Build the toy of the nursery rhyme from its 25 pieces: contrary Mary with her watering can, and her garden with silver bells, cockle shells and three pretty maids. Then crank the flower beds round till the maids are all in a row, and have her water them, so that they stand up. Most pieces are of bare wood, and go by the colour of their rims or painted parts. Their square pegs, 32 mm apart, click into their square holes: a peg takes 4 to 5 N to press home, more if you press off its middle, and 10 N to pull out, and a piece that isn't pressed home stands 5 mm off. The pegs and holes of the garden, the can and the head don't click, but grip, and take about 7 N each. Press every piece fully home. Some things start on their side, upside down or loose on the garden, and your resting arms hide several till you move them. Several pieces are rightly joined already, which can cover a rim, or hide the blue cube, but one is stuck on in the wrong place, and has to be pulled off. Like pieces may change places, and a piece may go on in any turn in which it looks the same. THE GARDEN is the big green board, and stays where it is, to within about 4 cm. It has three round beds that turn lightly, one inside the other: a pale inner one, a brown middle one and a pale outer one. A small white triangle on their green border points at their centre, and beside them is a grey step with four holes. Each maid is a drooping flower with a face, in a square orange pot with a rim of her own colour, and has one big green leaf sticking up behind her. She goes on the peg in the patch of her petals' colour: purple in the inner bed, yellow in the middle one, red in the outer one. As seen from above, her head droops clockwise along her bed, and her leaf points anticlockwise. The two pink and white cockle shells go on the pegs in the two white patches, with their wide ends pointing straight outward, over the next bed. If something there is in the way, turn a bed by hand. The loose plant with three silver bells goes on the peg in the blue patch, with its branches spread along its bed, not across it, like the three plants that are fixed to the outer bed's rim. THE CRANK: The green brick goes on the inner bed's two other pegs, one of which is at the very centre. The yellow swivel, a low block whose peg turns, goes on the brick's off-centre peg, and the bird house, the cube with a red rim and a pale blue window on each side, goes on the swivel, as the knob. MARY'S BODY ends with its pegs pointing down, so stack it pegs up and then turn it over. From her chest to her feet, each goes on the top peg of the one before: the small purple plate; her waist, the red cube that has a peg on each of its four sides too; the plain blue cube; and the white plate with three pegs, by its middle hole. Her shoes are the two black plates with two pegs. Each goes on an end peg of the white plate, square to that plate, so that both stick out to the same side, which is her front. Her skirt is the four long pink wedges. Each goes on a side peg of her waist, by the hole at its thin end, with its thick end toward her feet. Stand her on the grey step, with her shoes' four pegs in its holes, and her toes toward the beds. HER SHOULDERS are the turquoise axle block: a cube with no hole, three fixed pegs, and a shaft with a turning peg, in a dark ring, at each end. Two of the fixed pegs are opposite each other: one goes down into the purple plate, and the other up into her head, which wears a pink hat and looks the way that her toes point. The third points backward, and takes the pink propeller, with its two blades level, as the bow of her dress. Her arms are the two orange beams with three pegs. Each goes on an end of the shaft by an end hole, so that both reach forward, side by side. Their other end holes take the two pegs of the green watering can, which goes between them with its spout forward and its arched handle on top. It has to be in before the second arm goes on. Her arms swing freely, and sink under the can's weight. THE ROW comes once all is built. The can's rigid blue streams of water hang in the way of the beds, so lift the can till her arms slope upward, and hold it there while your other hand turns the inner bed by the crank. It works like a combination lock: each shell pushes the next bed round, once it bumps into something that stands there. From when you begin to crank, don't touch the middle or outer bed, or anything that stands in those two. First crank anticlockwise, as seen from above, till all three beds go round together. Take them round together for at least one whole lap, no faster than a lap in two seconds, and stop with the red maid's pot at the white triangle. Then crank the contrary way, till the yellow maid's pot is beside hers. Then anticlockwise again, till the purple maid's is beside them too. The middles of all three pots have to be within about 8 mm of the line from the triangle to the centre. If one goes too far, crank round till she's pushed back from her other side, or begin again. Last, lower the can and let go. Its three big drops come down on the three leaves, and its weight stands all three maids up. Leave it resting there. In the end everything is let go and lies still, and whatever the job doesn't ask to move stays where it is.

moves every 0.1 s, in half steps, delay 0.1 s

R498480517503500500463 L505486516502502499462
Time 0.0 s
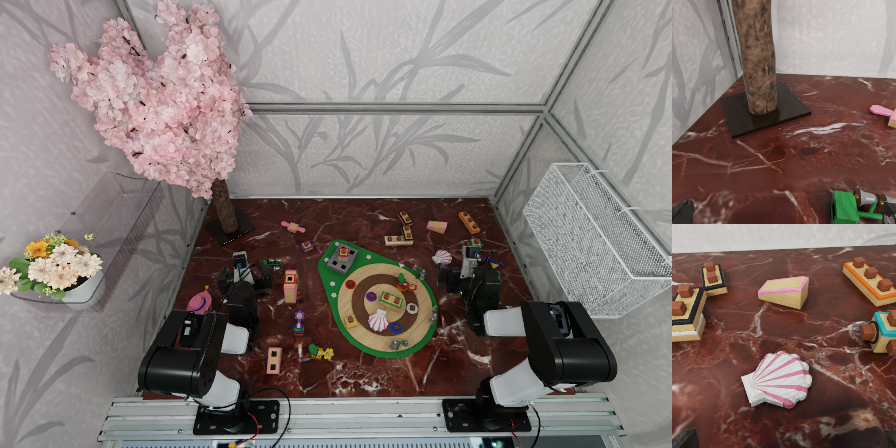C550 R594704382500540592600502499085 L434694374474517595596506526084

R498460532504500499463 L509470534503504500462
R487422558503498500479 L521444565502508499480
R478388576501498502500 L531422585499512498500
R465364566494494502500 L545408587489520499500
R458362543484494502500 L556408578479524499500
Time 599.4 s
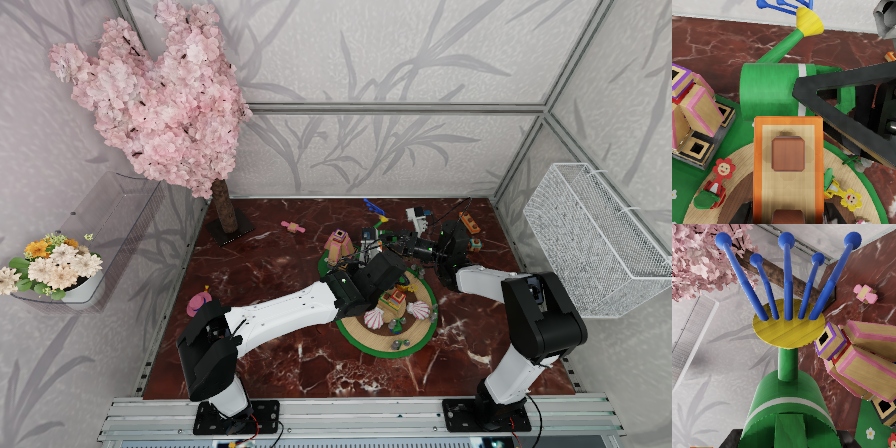C550 R532672382407508536524589540045 L528670361523554581597478486031

L500526503497500505490
L500524503497500505490
L498522501495500507490
L498522501495500507490
L498522501495500507490
L497520502495500507490
L497520502495500507490
L498518501497500505490
L498514501
L500514503
L500514503
L500514503
L498514501
L498514501
L498512501
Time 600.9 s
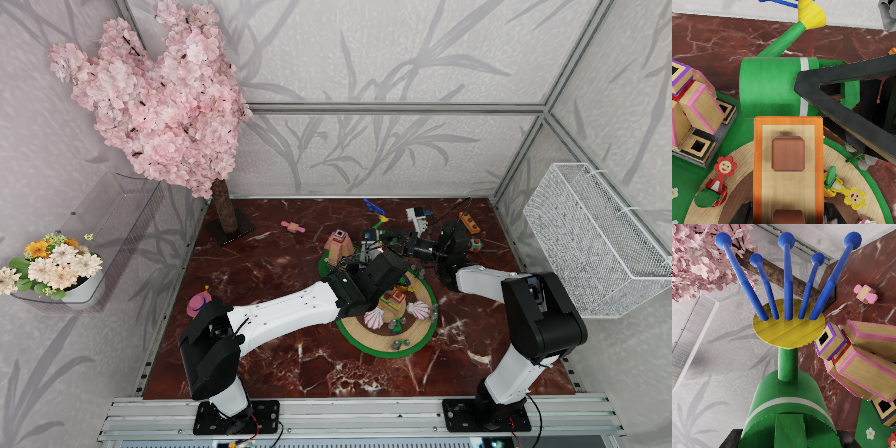C550 R532672382407508536524589540045 L528671362523555580597479487031

L498510501
L498510501
L498510501
L498510501
L498510501
L498510501
L498506501
L498504501
hold
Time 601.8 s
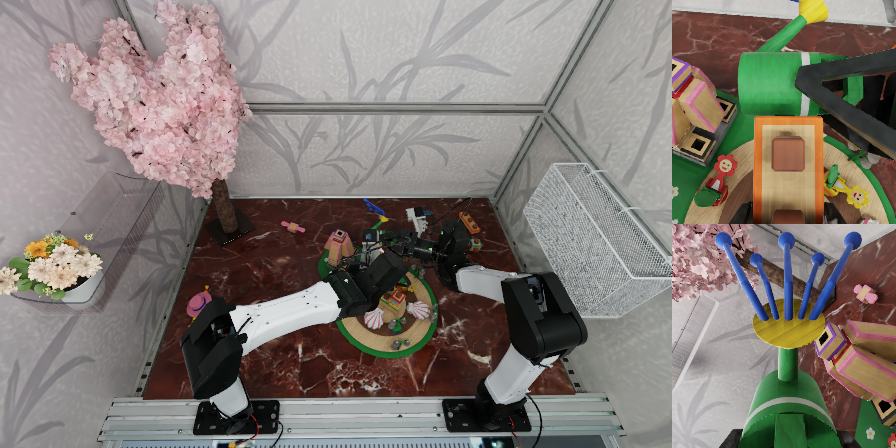C550 R532672382407508536524589540045 L527672362522556580597480487031

hold
L498504501
L497506502
L497508502
L498510504
L497510502
L498510501
L498508501
L498508501
L498508501
L498508501
L500508500
L500506500
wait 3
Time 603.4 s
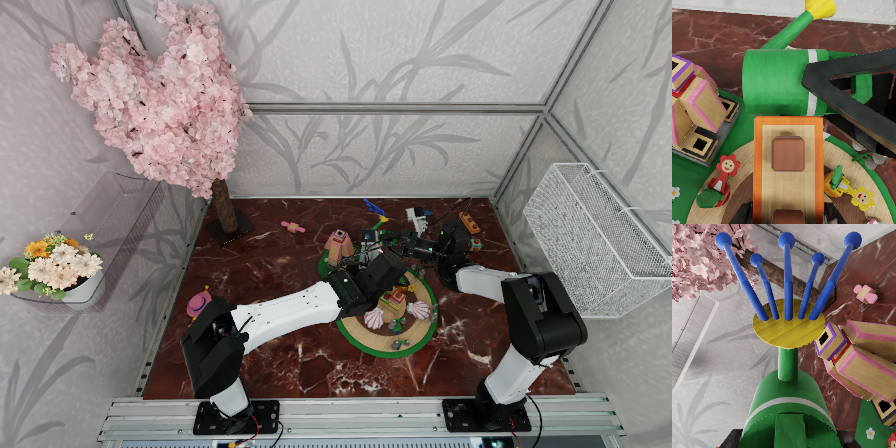C550 R532672382407508536524589540045 L527673362522556580597481487031

L503504500
L503506500
L504508502
L504508502
L503504500
hold
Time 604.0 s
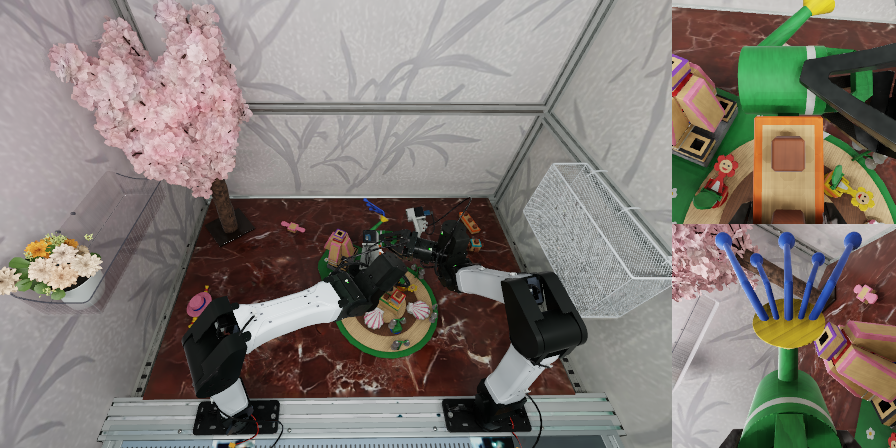C550 R532672382407508536524589540045 L528674363522556580597481487031

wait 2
R494482492505494503490 L498530497492502506490
R488462484511490507490 L495558494487504513490
R483442475517484509490 L492584486479506519490
R476422466524478511490 L486606476473510527490
R474406457528474516490 L474624464468510530490
R470388445530466522490 L464650454464514536490
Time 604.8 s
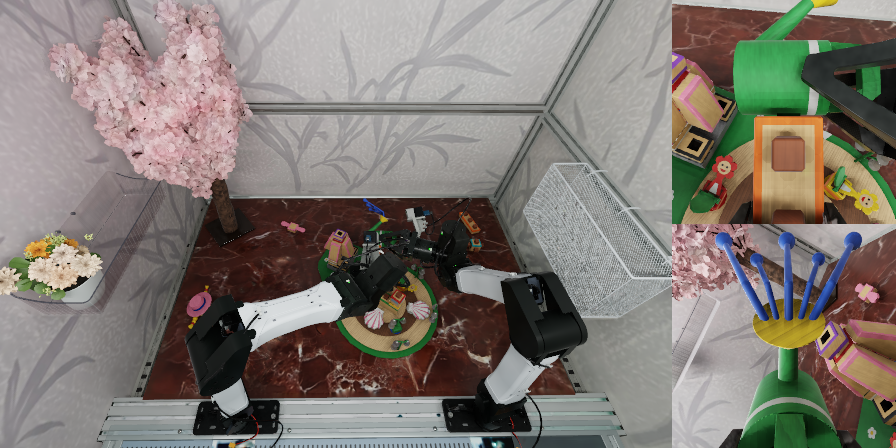C550 R532672382407508536523589540045 L528676364522556580597480487031

R467386445530468519490 L470644455464512538490
R467380445531470514490 L473638455463510544490
R466378443538468513490 L473634455456510547490
R464376442544468511490 L471628454450510547490
R466372440548464516490 L467624452448512538490
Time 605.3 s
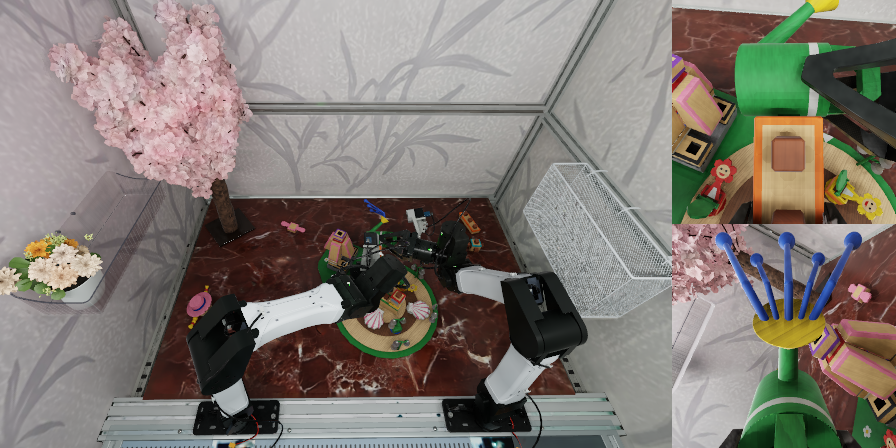C550 R532674383408510538525589538045 L528677364520556580598483487031

R466374440549462520490 L465626452449512532490
R464378442543462522490 L463634450455514527490
R466382443538462526490 L462638451460514526490
R474414457528470516490 L475604461472510522490
R482446474516482508490 L489568476479504522490
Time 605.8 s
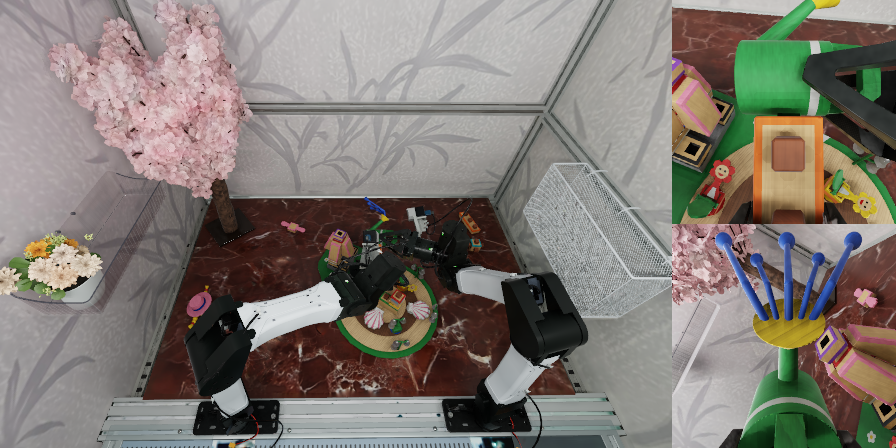C550 R532672382408507537523588541045 L528676364523554581597480486031

R489470486508488504490 L493540485486502514490
R496492495501494502490 L498512491493500508490
R495490494503494500490 L498512491494500505490
R495490494503494500490 L498512491494500505490
R495490494503494500490 L498512491494500505490
R495490494503494500490 L498512491494500505490
R495488494503494500490 L498512491494500505490
R495490494503494500490 L498512491494500505490
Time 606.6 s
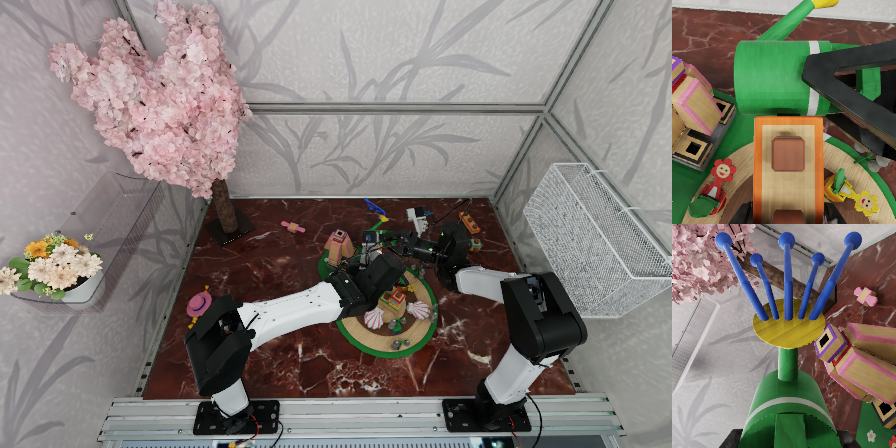C550 R532673382407508537523589540045 L528676364523556580597481486031

R496488495504494502490 L498510491494500505490
R496486495504494502490 L497510492495500504490
R495486497504496502490 L496510495
R495486497504496502490 L496508495
R496486495504496502490 L496510495
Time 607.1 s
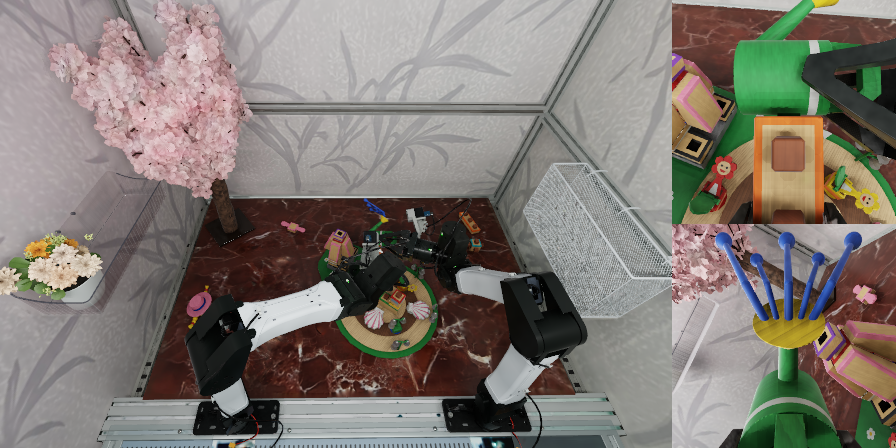C550 R532673382407508537523589539045 L528676364522557579597481486031

R495486497504496502490 L496508495
R495486497504496502490 L496510495
R495486497504496502490 L496508495
R495486497504496502490 L496510495
R495486497504496502490 L496510495
R495486497504496502490 L496508495
R495486497504496502490 L496510495
R496486495504496502490 L496508495
R496486495504496502490 L496508495
R498486497504496502490 L496510495
R496486495504496502490 L496510495
R495486497504496502490 L496510495
R496486495504496502490 L496510495
R496486495504496502490 L496510495
R496486495504496502490 L496508495
R498486497504496502490 L496508495
R499494498501498502490 L476506509497498505490
R500500500500500500490 L456504519496494508490
R500500500500500500525 L420500535491492512490
R500498500501500502525 L384494550491488515490
R520496490501498502523 L347488561491482517490
R542498485 L348470556495484514490
R561500503497508492475 L369448537501490507490
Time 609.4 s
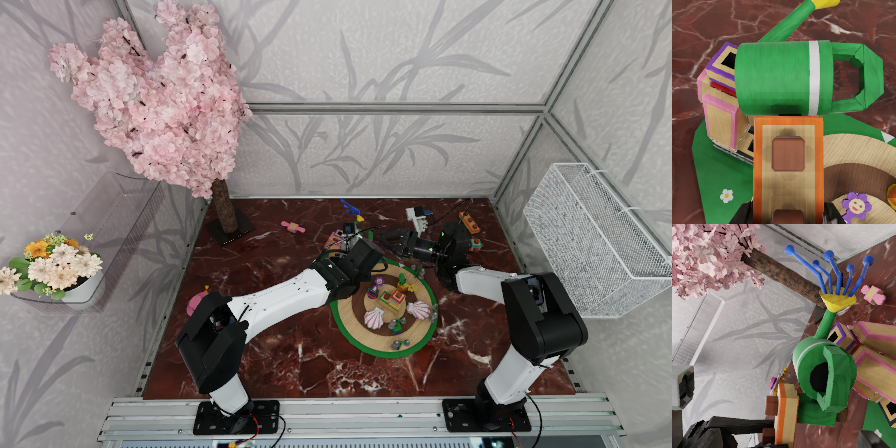C550 R532669380406505534520588544069 L509680372511567574599489496031

R574506526493514485474 L362448535503488508490
R536512571491520472460 L332456535503478513490
R493512607490522462471 L304464535502468519490
R455520617490522452484 L329464515501478517490
R438558612483524442500 L362454499503490510490
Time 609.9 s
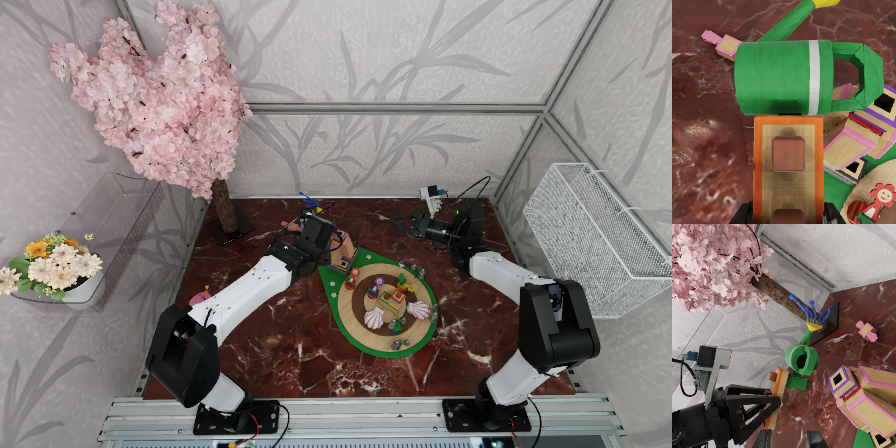C550 R535652393409508541531578554016 L479678377498573568599495509031

R441600590474524434500 L373450488505494506490
R448616574473524427500 L372450483505494503490
R458622551476522424500 L379456473505494503490
R464620536479518422500 L387460466502496503490
R471622518481512421500 L408466463502500503490
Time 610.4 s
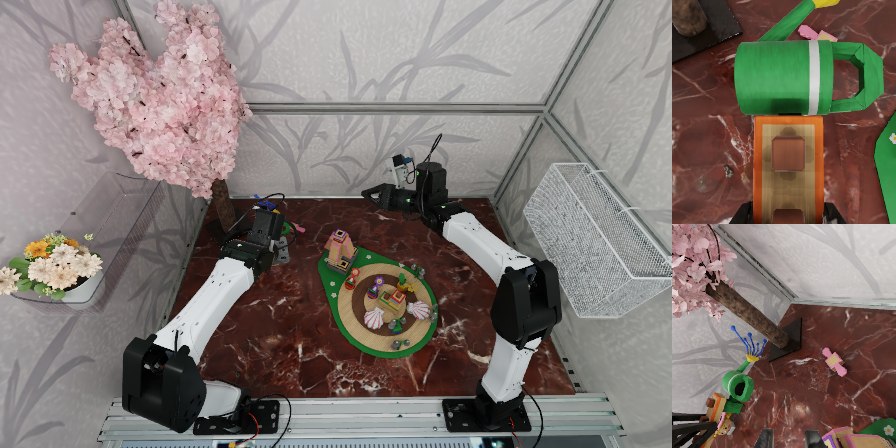C550 R516651406420535549559561553016 L450674371487577562598499521031

R476624509483510420500 L424468465504502502490
R485628494483506420500 L451472473507504502490
R490632485484504418500 L466470483511506501490
R499632476485500420500 L484466500514506502490
R503634472487498419500 L493462513518504501490
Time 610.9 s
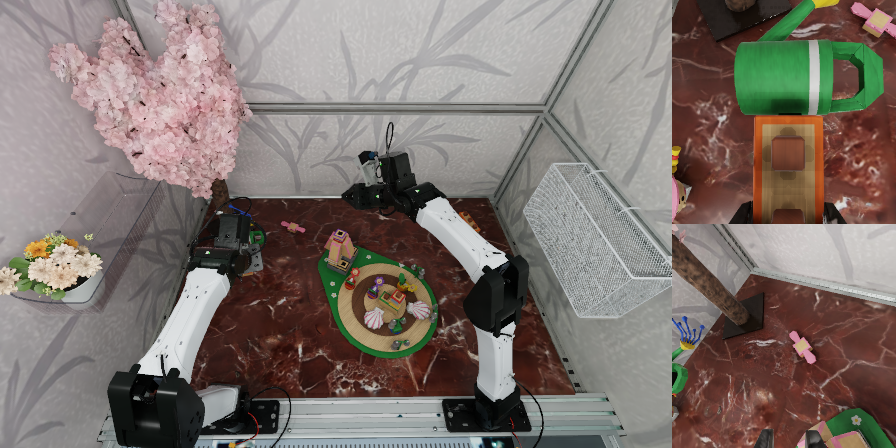C550 R505655403435558550575535557016 L441675365486581557598501522031

R511640469487494419500 L499462518520504502490
R512642467487492419500 L499460518520502502490
R519652470485492423500 L499460518520502502490
R525656473484494428500 L498460520521502501490
R534650481482498441500 L498460520521502501490
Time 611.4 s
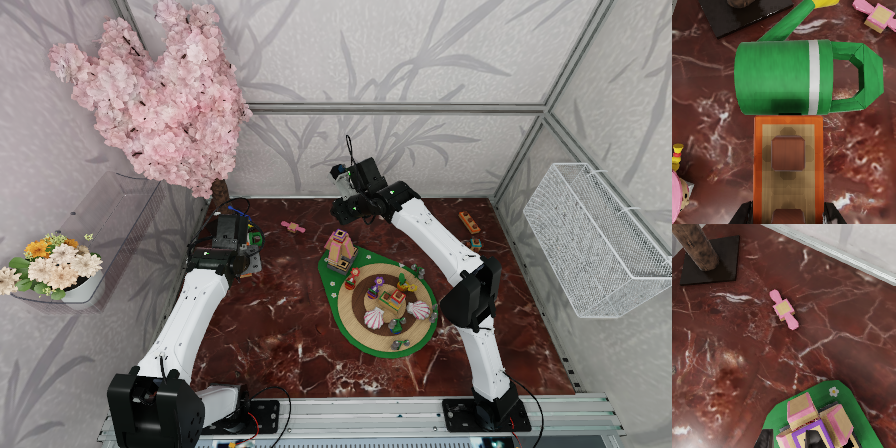C550 R499666397451574547577512563016 L441675365487581557598501522031

R538634490483500452500 L498460520521502501490
R539602498486504466500 L498460520521502501490
R538582500486506473500 L498460520521502501490
R536574500487506477500 L498460520521502501490
R533572500487504477500 L498460520521502501490
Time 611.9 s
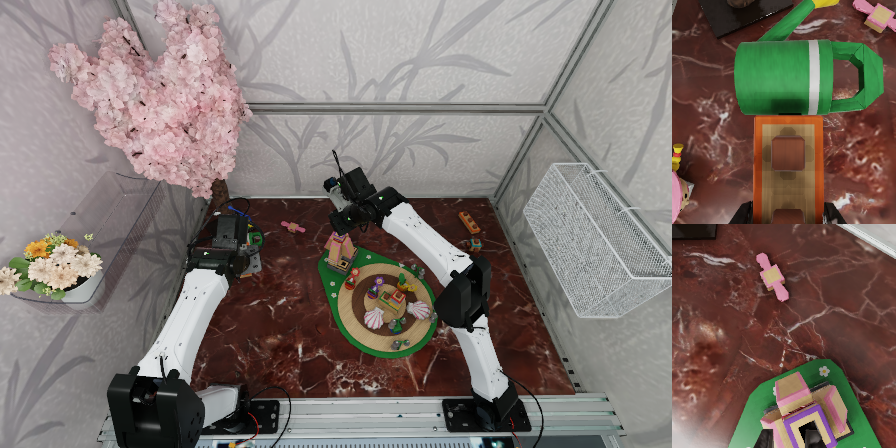C550 R500672396457578545577505564016 L441674365487580558598501522031

R533572500486504478500 L498462520520502502490
R533570500486504478500 L499468518517502502490
R532570498486504478500 L500478516511500501490
R532570498486504478500 L500486513508500501490
R532570498486504478500 L499486511507500499490
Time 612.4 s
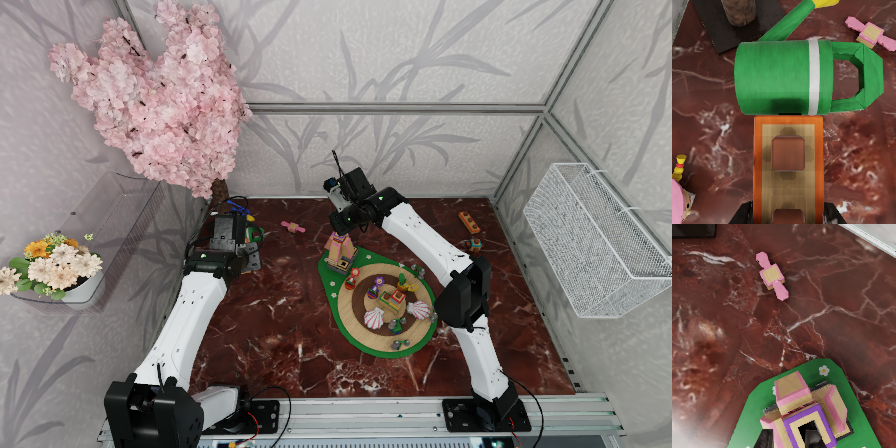C550 R501672396458579545577505564016 L441672366487577562598500521031

R532570498486504478500 L499486511507500499490
R532570498486504478500 L499488511507500499490
R526566497487504480500 L500488510507500499490
R522556498490504485500 L500488510507500499490
R517534499494504489500 L500488510507500499490
R513516500498502494500 L500488510507500499490
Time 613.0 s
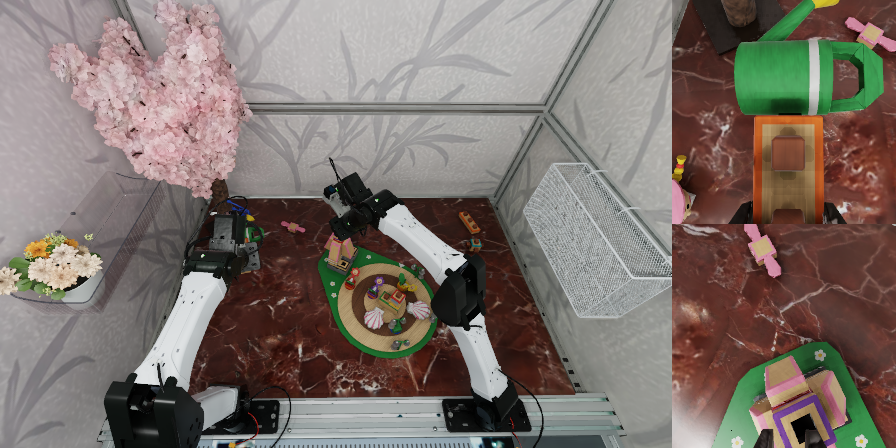C550 R503680395465584541578502563016 L440672366487577562598500521031

R508504501 L500488510507500499490
R508504501 L500488510506500501490
R508506501 L499490506
R507506499 L500494503
R508504501 L500494503
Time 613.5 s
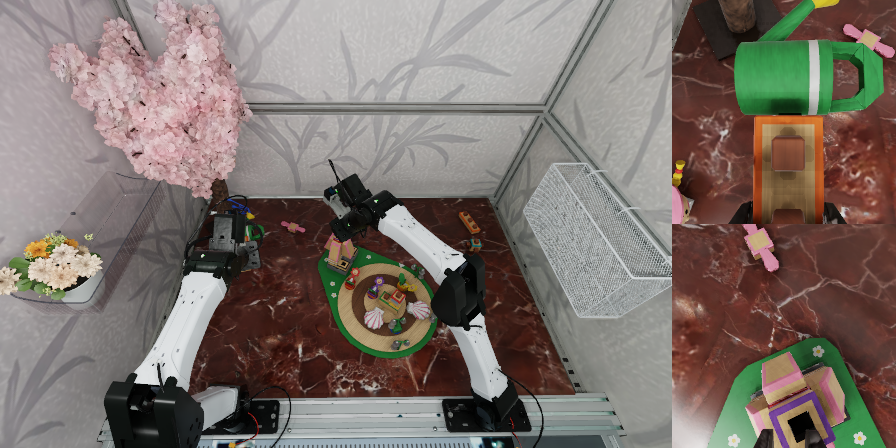C550 R503680395465584541578501563016 L441671367487576563598499521031

R508504501 L500494503
R507502502 L500494503
R507502502 L500494503
R507502502 L500494503
R507502502 L500494503
R507502502 L500494503
R506502501 L500494503
R506502501 L500494503
R504502499 L500494503
R504502499 L500494503
R504502499 L498496501
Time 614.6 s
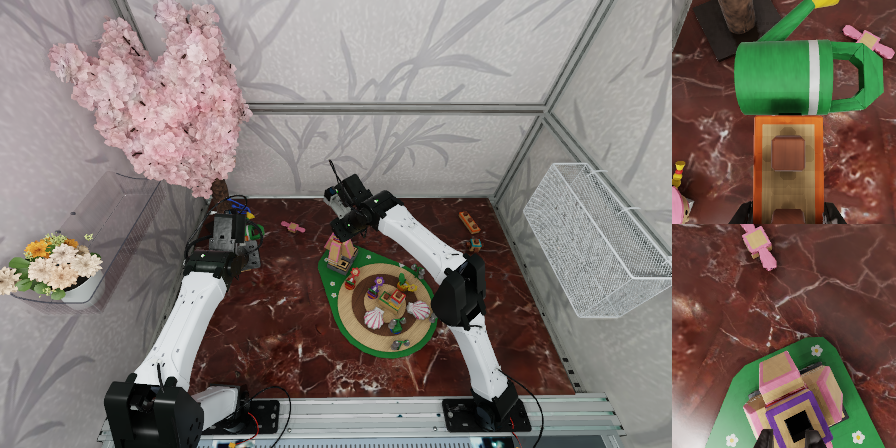C550 R503681396465584542578501563016 L441670367487576564598499520031

R504502499
R504502499
R504502499
hold
hold
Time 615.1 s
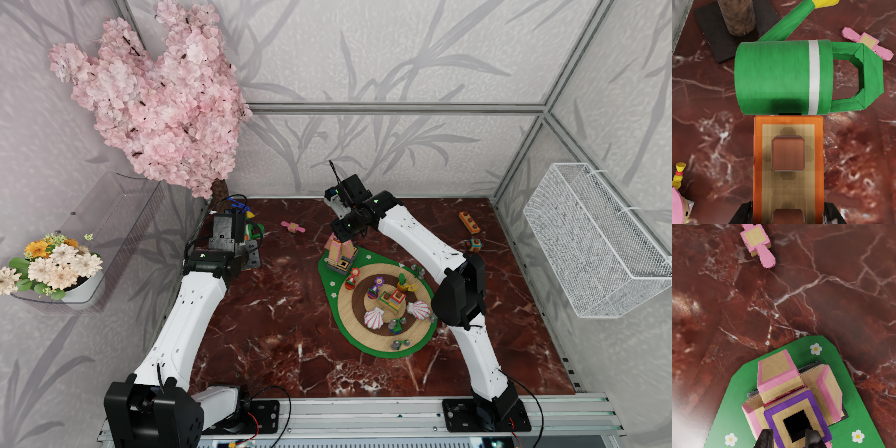C550 R504681396466584541578501563016 L441670367487576564598499520031

hold
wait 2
R502502499
R504506499
R504508502
R499496506
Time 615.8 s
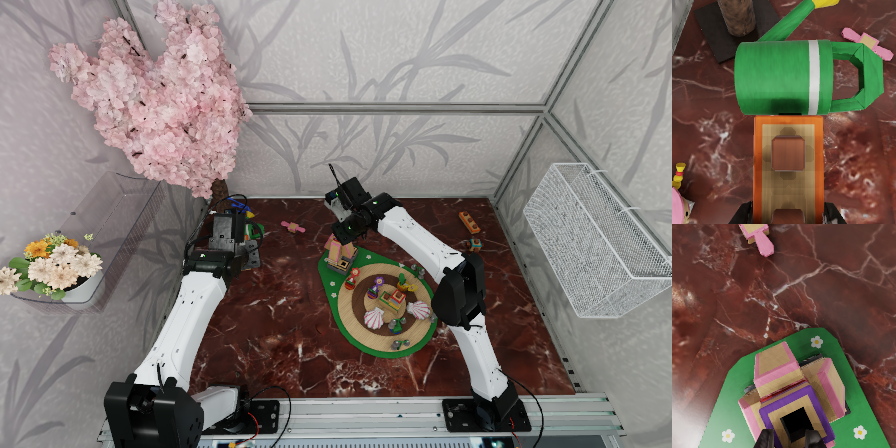C550 R504684395467586540578501563016 L441670367487576564598499520031

R506512501499502498500
R511532494493502495500
R524560481483502485500
R534588468474502477500
R545614454464502470500
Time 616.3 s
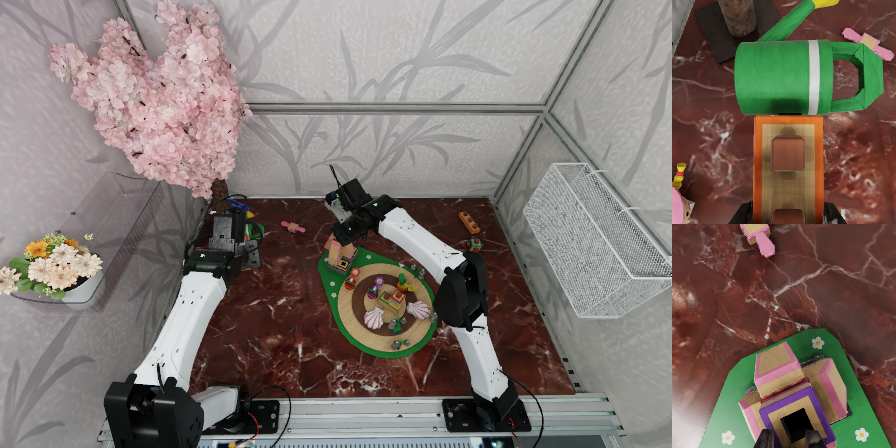C550 R504685395466585540578501563016 L440670367487576564598500521031

R557638440455502462500
R562650433451502460500
R570662424446502454500
R570660424446502454500
R570660427446502454500
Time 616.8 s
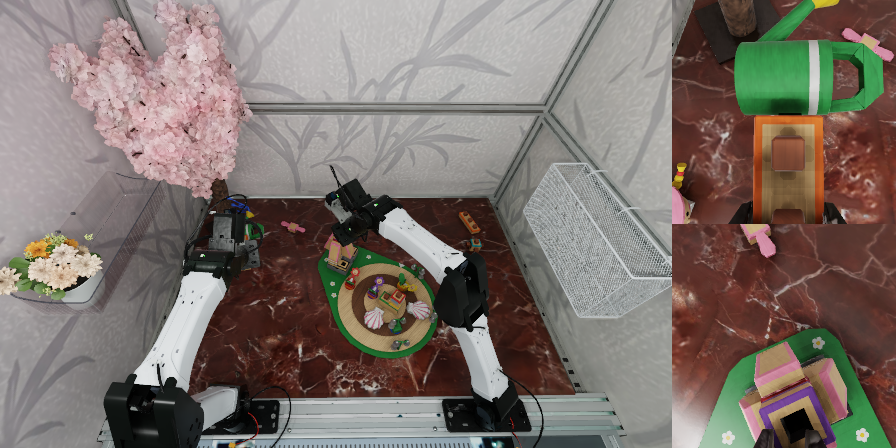C550 R504685395466585540578501563016 L440670367487576564598499521031

R570660427446502454500
R569660426447502455500
R552624446460502465500
R534588468474502477500
R520548487486502488500
R505510503498502497500
R502492506500502500500
R501474507503502500500
R501468507
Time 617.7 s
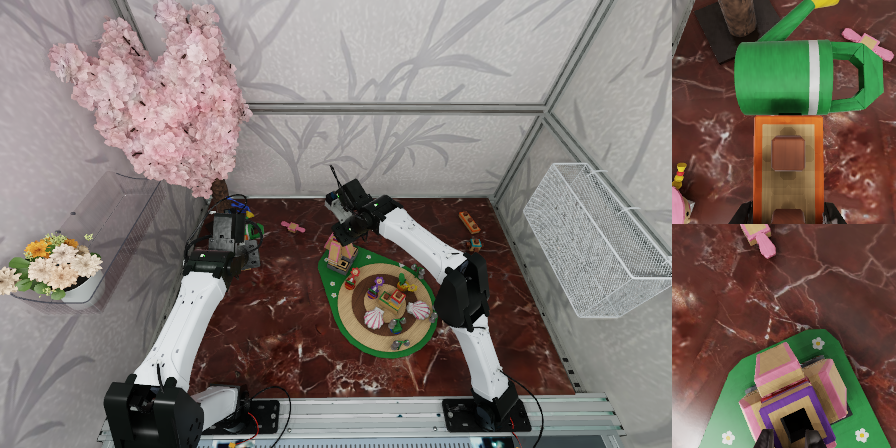C550 R505684395466585540578501563016 L440670367487576564598499521031

R499468508
R498486507
R500506503
R500518503
R498518504
